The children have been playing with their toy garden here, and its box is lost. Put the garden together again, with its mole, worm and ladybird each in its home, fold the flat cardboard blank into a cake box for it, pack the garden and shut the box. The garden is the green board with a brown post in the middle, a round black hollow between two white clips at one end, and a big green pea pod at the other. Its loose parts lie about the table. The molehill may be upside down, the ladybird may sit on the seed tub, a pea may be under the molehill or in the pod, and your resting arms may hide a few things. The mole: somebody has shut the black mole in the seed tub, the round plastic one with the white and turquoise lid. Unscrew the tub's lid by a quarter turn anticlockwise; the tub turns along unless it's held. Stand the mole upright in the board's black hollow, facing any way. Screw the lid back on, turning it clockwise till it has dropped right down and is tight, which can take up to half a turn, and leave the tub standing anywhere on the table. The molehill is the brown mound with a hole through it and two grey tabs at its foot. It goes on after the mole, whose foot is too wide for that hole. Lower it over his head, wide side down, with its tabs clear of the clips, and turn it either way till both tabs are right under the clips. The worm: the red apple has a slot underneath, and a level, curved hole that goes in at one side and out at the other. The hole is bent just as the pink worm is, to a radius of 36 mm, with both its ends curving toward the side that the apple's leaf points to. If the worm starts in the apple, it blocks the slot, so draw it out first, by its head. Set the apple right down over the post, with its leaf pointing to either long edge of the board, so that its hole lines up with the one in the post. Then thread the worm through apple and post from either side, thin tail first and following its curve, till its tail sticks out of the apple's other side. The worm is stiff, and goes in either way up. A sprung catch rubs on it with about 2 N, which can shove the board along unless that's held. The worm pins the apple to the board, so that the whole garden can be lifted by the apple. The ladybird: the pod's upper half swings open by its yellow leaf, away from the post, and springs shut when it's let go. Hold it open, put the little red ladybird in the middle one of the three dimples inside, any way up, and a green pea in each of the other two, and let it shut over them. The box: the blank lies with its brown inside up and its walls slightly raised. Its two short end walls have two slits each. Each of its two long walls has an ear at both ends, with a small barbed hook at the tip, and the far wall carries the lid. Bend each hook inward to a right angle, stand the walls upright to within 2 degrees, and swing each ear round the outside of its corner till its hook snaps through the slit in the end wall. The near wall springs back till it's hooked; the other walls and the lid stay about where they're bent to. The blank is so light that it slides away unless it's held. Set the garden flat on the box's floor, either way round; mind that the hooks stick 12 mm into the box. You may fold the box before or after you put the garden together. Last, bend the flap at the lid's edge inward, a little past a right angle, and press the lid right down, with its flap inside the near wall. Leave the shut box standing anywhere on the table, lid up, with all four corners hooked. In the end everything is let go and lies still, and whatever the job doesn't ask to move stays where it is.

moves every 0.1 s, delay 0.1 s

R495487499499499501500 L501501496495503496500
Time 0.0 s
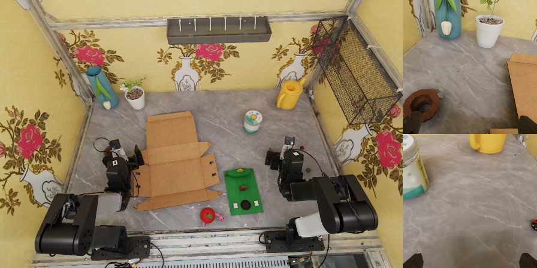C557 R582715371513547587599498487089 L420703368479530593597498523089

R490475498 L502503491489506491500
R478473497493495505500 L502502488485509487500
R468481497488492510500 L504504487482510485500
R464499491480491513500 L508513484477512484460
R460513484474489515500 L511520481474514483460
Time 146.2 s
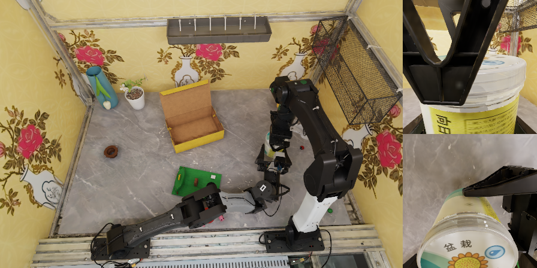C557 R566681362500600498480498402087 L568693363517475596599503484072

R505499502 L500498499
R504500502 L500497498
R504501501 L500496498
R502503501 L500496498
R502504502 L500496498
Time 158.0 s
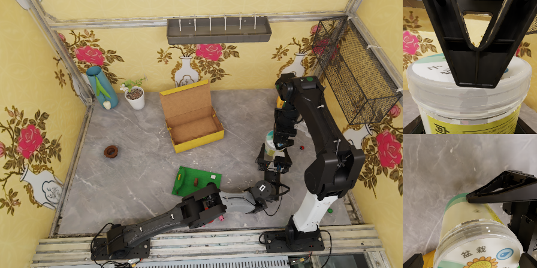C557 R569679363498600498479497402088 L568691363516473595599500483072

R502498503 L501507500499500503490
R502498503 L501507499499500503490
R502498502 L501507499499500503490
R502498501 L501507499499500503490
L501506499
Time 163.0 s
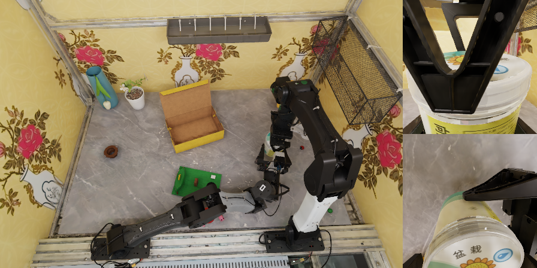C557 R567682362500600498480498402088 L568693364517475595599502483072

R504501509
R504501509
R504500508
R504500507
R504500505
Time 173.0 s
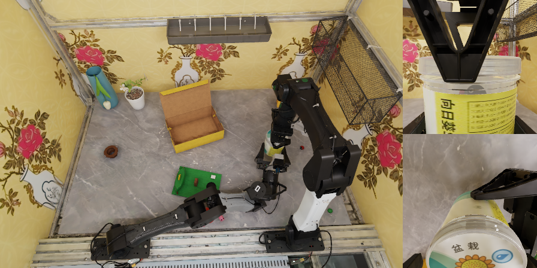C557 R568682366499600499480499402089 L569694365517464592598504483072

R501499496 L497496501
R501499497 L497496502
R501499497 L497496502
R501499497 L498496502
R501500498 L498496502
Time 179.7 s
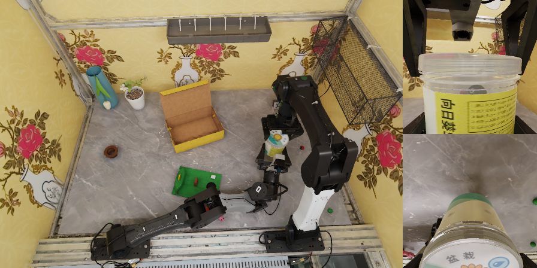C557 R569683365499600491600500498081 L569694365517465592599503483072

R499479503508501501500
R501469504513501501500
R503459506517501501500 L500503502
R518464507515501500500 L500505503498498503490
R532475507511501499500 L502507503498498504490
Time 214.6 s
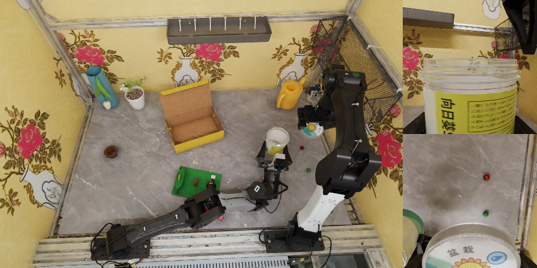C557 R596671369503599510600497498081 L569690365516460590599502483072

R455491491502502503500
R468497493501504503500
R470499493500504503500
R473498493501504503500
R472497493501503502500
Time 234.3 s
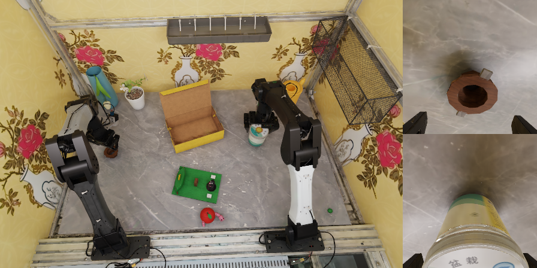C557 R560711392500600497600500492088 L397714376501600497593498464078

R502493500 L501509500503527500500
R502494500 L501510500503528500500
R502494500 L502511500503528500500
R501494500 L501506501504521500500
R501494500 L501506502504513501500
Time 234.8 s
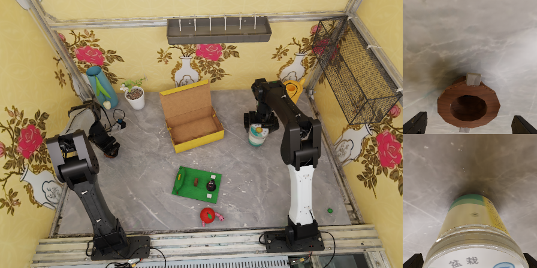C557 R560711392500600497600500492088 L398719374500600495578497437078

R501494500 L500505503504507501500
R501494500 L500505503503504501500
R501495500 L501505504503503500500
R501497499 L501506503503502500500
L502509501
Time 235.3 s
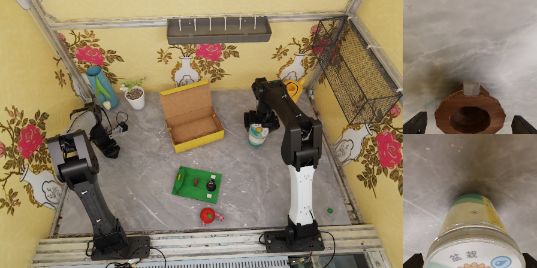C557 R560709392500600498600500492088 L397722375500600497573499431078

L502509500
L502506501
L502504501
L502504500
L502504499
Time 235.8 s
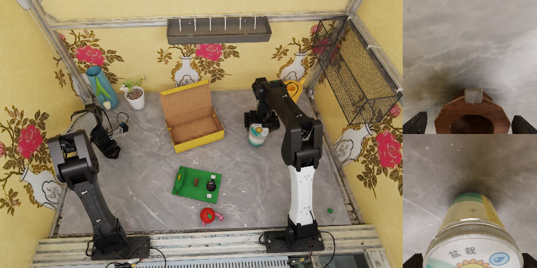C557 R561709392501600498600499492088 L397724375499600499572500431078

L502503499
L502501500
hold
hold
L502499500
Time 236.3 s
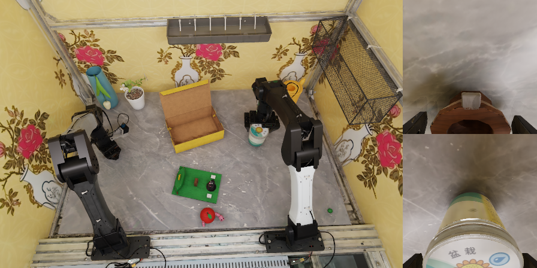C557 R561709392501600498600499492088 L397725375499600499572500430078

hold
hold
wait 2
L501499500500501500493
L500499500500501500493
L500499500500501500486
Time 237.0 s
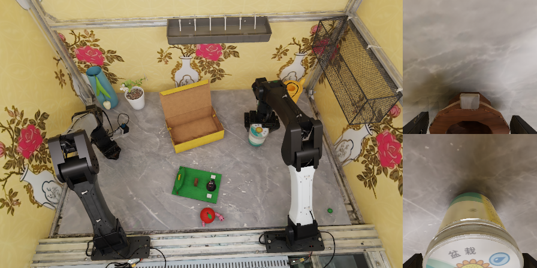C557 R561709392501600498600499492088 L398725375500600499572499430073

L500499500500500500486
L500499500500500500486
L500499500500500500486
L500499500500500500493
L500499500500500500493
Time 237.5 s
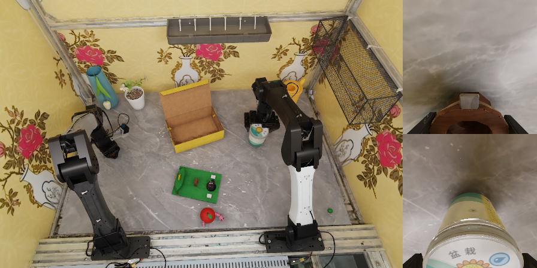C557 R561709392501600498600499492088 L398725375500600499571499430060

L500499500500500500493
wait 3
R500486500
R500472500
R495463497504497503500
R491463492507493507500
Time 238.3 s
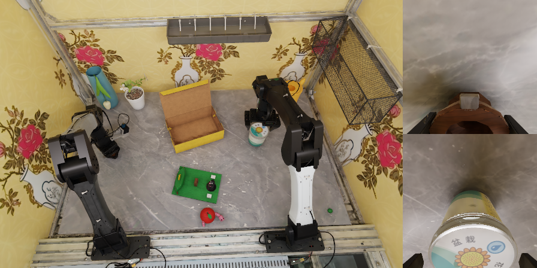C557 R560703393500600501600500492088 L398725374500600499571499430060

R486476483508488510500
R481480483513485514500
R476484489517483516500 L500484500
R473486495519482518500 L500469500
R478489505516486514500 L500470502
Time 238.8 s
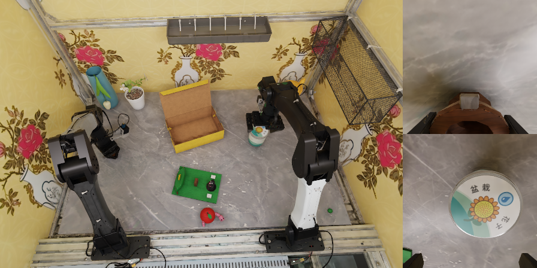C557 R557697383489599508599510505088 L398724374500600498571498430060

R479489507515487513493 L506465500500499497490
R479490506515487513493 L514465494497497494490
R480490500514487513486 L518467491495496492490
R478486498516485514486 L527471486493493487490
R476483499518484516486 L538477483492492483490
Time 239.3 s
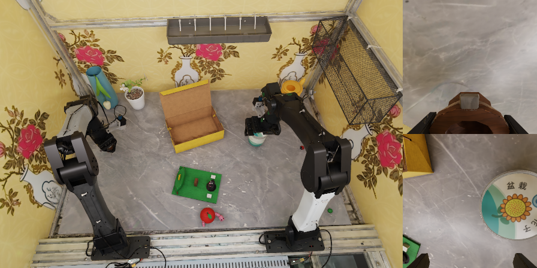C557 R552696380474595518595522521074 L400710375505600498572495431060

R480485501516487514488 L534485484492492485490
R479485501516486515493 L537486484491491483490
R478485500518485515500 L539485485491490481490
R481486500515487513500 L533486488493491484490
R481483500516486514500 L536485487492490483490
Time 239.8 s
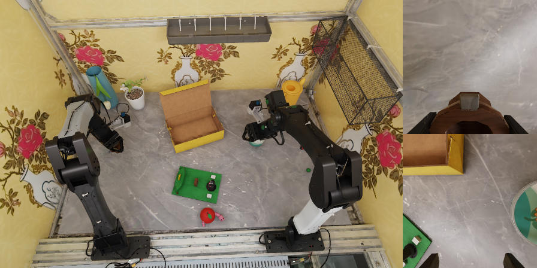C557 R546695375458587526587531538059 L413705369525596490574475438060

R479481501518485516500 L540483486492490482490
R482485499515487514500 L534485488493491484490
R481483497516486515500 L538485486492491482490
R480481498518485516500 L541486483490490480490
R483482499516487514500 L535490484490491483490
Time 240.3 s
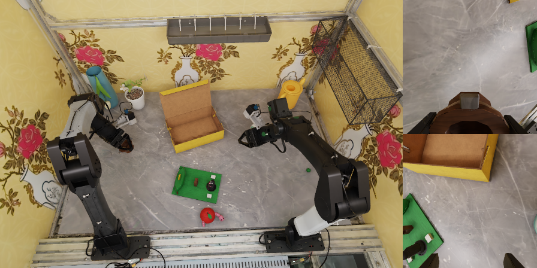C557 R540693371443577529576536554059 L425700366543589488573458446060

R482481498517487515500 L538487484490491482490
R481479498519486516500 L541485484489490480490
R484481498516487514500 L534487486491491483490
R483479497517486514500 L537485486490490482490
R482478497519485516500 L540484486490489480490
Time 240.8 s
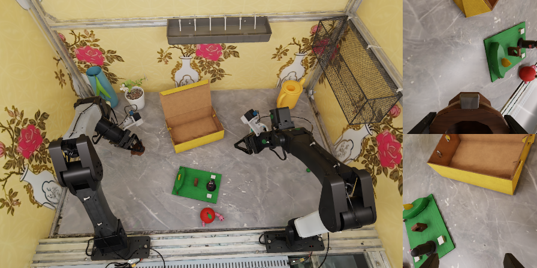C557 R535691367429564530563538568059 L438696361562577485566439456060

R485481495516487514500 L534486489491491483490
R484480494517486515500 L537485490491491482490
R482477494519485516500 L539484491491490480490
R485479494517487514500 L533487491491491483490
R483478492518485514500 L535485492492490481490
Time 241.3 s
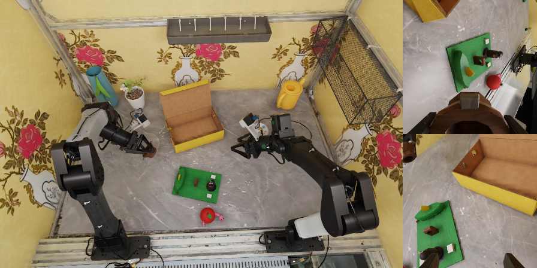C557 R530690364417549527548536580059 L451691356577562484556423469060

R482477490520484516500 L538483494492489480490
R484479491517486514500 L532487495493490482490
R482479488518485514500 L535485496493491481490
R480477487519484515500 L537485497492490480490
R482480487517485514500 L532488498493491482490
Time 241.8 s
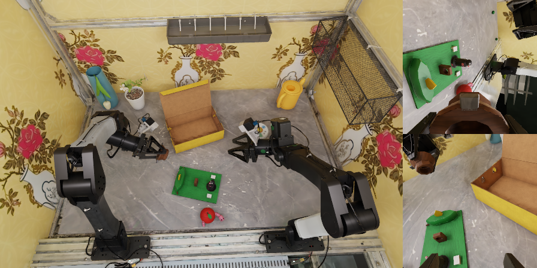C557 R525688360409534522532528590059 L464686351589545487542411480060

R482482485516485514500 L536487498493491482490
R482483485516485514500 L539486501493490481490
R483487485514486513500 L537488501494491482490
R483488485513486513500 L540486505495492481490
R484486485513486513500 L539484512496492481490
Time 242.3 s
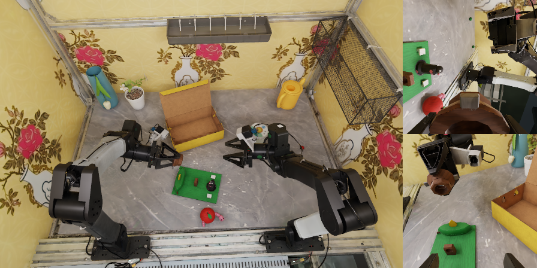C557 R519685354402518513516517597059 L479685345596528493527404493060

R485486486513487512500 L538486513496492482490
R489487488511489510500 L535485509497494484490
R492487490510492508500 L536481504499495484490
R495489492508493506500 L533479503501495485490
R495493493506494505500 L529479504502494486490
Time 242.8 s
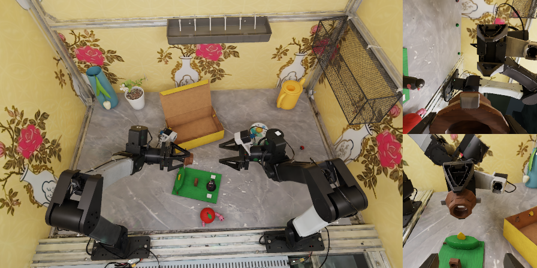C557 R515683350400506503504508600059 L488685346599516497516401502060

R496496494505495504500 L524482506503494488490
R497498494503495503500 L518487509502493490490
R498498495503495502500 L512489510503493492490
R498499496502496502500 L510491510503494493490
R498501497501497501500 L509495508503495494490
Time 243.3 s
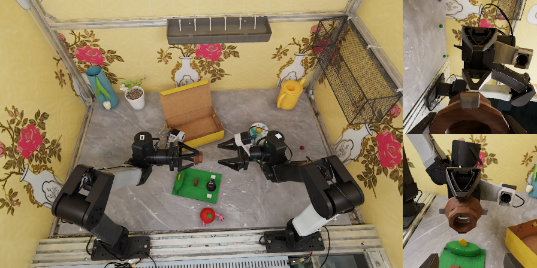C557 R513681349400502500500502600059 L496681346600506500506400503060

R499501498 L509498506502495495490
R499502498 L506500506502495496490
R500502498 L503500506502496497490
R500502498 L501501507502496498490
L501502506502497498490
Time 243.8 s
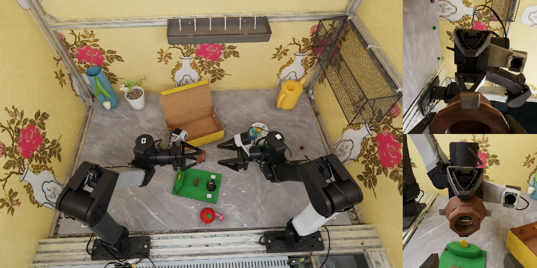C557 R513681348400501499499502600059 L498680346600502501502400503060

L501503506502497499490
L501503506502497499490
L500502504502497499490
L500500503502498499490
hold
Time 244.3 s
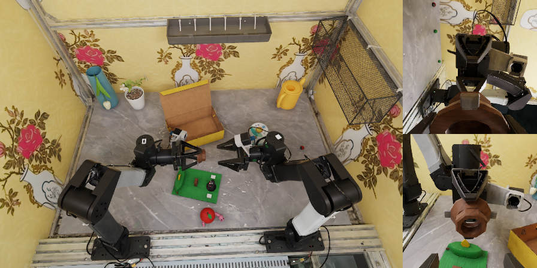C557 R513681348400501497497502600059 L498681347600502503502400503060

hold
hold
hold
hold
hold
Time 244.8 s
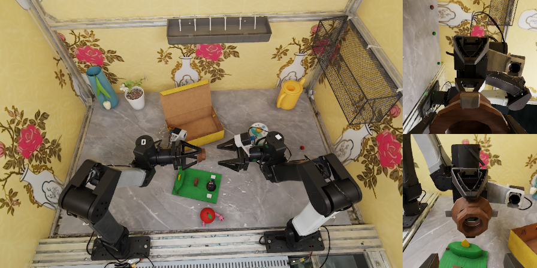C557 R513681348400501497497502600059 L498680347600501504501400501060

R490499501
R481499502
R482498502
R482496507
R484493510502503501500
R482493510502503501500
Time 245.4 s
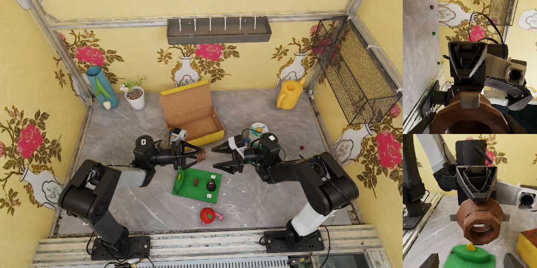C557 R508682346400501494494503600059 L498680347600501504501400501060

R484494509502503501500
R487493509502503501500
R488492509502503501500
R488492509502503501500
R488493509501503501500
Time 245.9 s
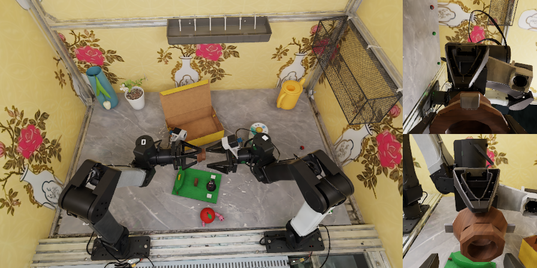C557 R503682346400501494494503600059 L498680347600501504501400501060

R488494508501503500500
R491494508
R494494508502503501500
R497494508502503501500
R497493507503502501500
